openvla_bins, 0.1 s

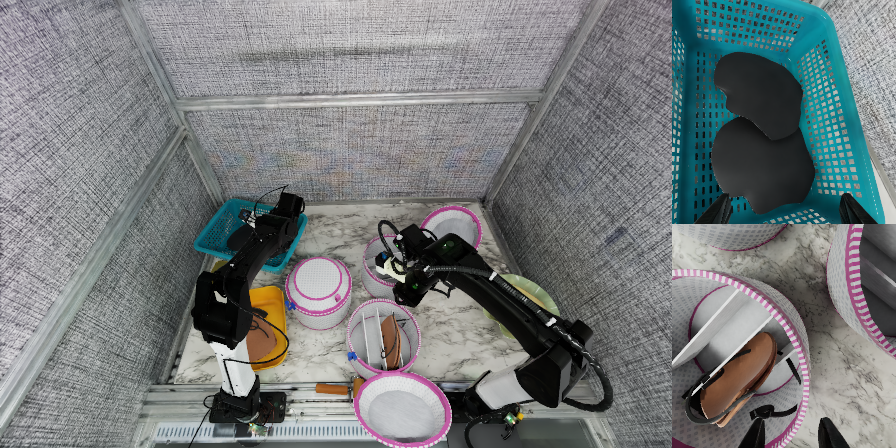R 180 198 754, -19 59 78, 65 -52 55, 28. L -228 18 928, -50 0 86, 38 -90 22, 61. Camera 903, -2 -64 -77

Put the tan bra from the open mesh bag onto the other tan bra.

122 128 129 123 111 123 79 142 137 115 120 134 141 174
